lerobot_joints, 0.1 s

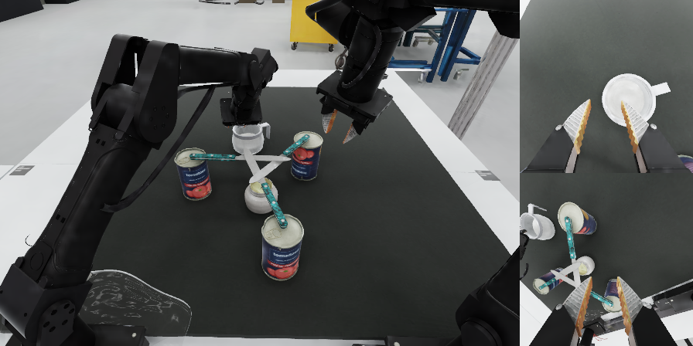R joints 30 94 92 -74 3 66, 304 -126 228, 22 7 -97, -59 -78 -19, 34. L joints -27 142 125 -47 -28 -36, 549 92 98, 55 25 -80, 29 -95 -9, 43. Camera -123 -1 491, 76 3 -65, 4 -100 0
{"right_j1.pos": 30.4, "right_j2.pos": 94.4, "right_j3.pos": 91.8, "right_j4.pos": -74.0, "right_j5.pos": 2.7, "right_j6.pos": 66.1, "right_grip.pos": 37, "left_j1.pos": -27.5, "left_j2.pos": 141.8, "left_j3.pos": 124.9, "left_j4.pos": -46.9, "left_j5.pos": -28.0, "left_j6.pos": -36.2, "left_grip.pos": 48}

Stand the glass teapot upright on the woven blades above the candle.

{"right_j1.pos": 30.4, "right_j2.pos": 94.4, "right_j3.pos": 91.8, "right_j4.pos": -74.0, "right_j5.pos": 2.7, "right_j6.pos": 66.1, "right_grip.pos": 38, "left_j1.pos": -25.5, "left_j2.pos": 144.9, "left_j3.pos": 125.9, "left_j4.pos": -43.4, "left_j5.pos": -25.5, "left_j6.pos": -35.1, "left_grip.pos": 48}
